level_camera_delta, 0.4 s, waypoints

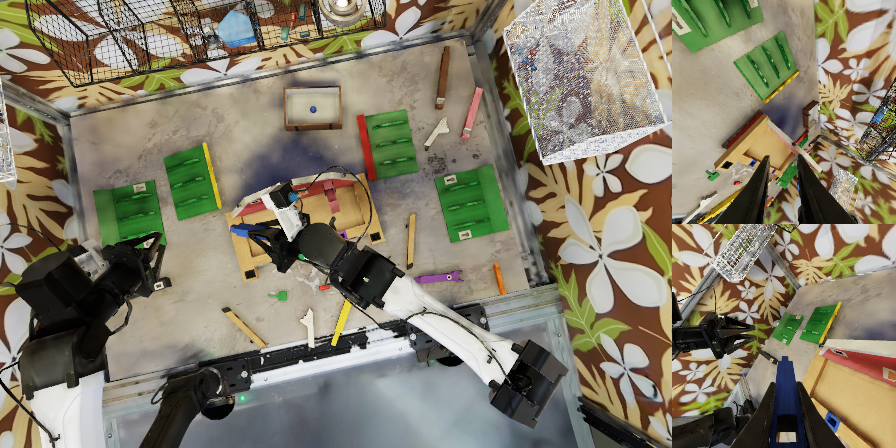R -148 622 36, -90 36 25, 44 66 61, 19. L -345 638 15, 17 75 64, 14 -67 73, 29. Camera 867, 0 100 8, 100 0 0

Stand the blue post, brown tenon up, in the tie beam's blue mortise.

R501521492513471473481 L498501500501500502501
